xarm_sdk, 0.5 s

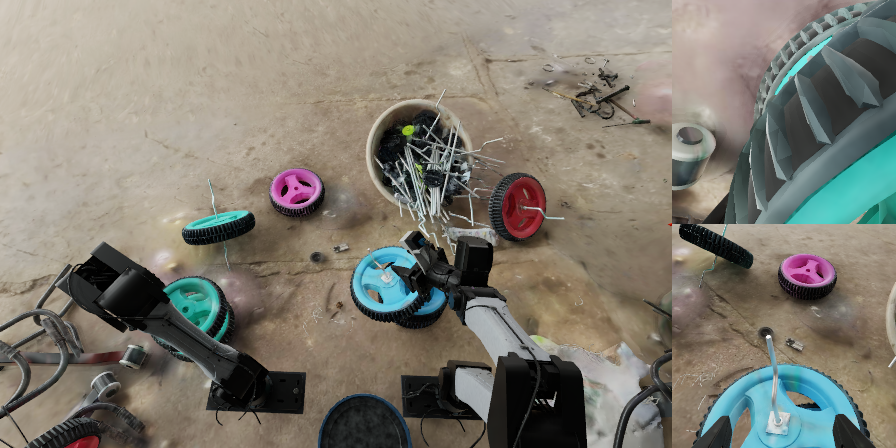R 283 -114 314, 59 63 -51, 75 -65 6, 59. L 173 526 130, 0 -1 -100, 29 -96 1, 42. Camera -116 30 1089, 54 2 -84, 3 -100 -1
right.set_servo_cartesian([283.3, -114.1, 314.1, 173.5, -59.0, 54.6])
right.set_gripper_position(528)
left.set_servo_cartesian([173.2, 525.8, 130.2, 179.5, 0.3, 16.8])
left.set_gripper_position(376)

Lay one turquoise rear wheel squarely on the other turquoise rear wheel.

right.set_servo_cartesian([283.2, -114.0, 314.1, 173.6, -59.0, 54.6])
right.set_gripper_position(539)
left.set_servo_cartesian([171.2, 528.8, 101.2, 180.0, 0.1, 16.8])
left.set_gripper_position(5)
